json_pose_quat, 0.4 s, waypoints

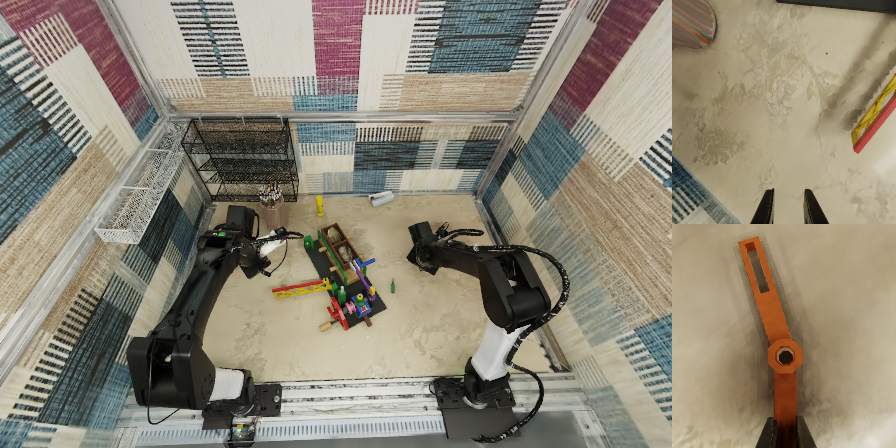R 402 -256 29, 44 -21 -87, -60 -79 -12, 12. L 322 273 188, 39 -4 -92, -76 -57 -30, 18. Camera -111 61 889, 62 -2 -78, -3 -100 0
{"right": {"position": [0.402, -0.256, 0.029], "rotation": [0.025, 0.912, -0.323, 0.251], "gripper": 0.012}, "left": {"position": [0.322, 0.273, 0.188], "rotation": [0.074, -0.867, 0.456, -0.186], "gripper": 0.018}}

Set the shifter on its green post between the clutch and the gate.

{"right": {"position": [0.402, -0.256, 0.067], "rotation": [0.027, 0.912, -0.323, 0.251], "gripper": 0.000}, "left": {"position": [0.322, 0.274, 0.188], "rotation": [0.075, -0.868, 0.455, -0.185]}}
